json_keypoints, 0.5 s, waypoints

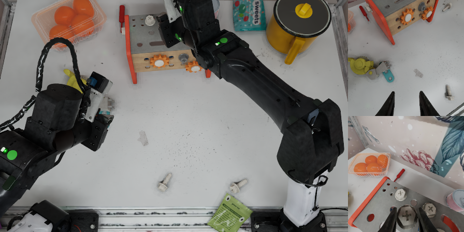R 508 27 227, 72 48 -49, 55 -84 -1, 28. L 238 165 228, 54 -33 -78, -51 -86 1, 33. Camera 12 10 876, 33 -1 -94, 0 -100 1
{"right": {"points": [421.4, -31.1, 286.3, 495.0, 47.2, 227.6, 521.5, 6.7, 226.9]}, "left": {"points": [174.2, 203.9, 321.8, 225.1, 142.2, 228.6, 251.8, 187.4, 228.0]}}

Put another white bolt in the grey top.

{"right": {"points": [424.8, -28.1, 267.0, 504.2, 36.7, 203.8, 515.2, 20.0, 203.7]}, "left": {"points": [174.2, 203.9, 321.7, 225.1, 142.3, 228.5, 251.6, 187.2, 227.9]}}
